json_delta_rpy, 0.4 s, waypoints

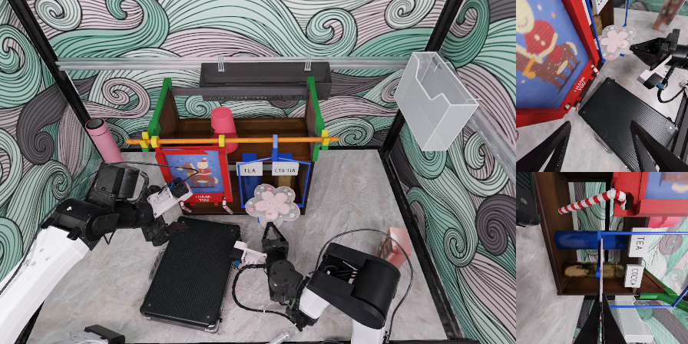R 296 -85 154, 99 11 0, 0 0 100, 3. L 268 145 264, 45 -52 -73, -86 -48 -18, 80. Camera -127 -54 880, 65 0 -76, -1 -100 -1

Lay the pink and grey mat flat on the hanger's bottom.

{"right": {"position": {"x": 0.4, "y": -0.3, "z": 1.0}, "rotation": {"roll": 0.3, "pitch": -0.2, "yaw": 0.0}, "grip": 0.41}, "left": {"position": {"x": 0.1, "y": -0.1, "z": 0.2}}}
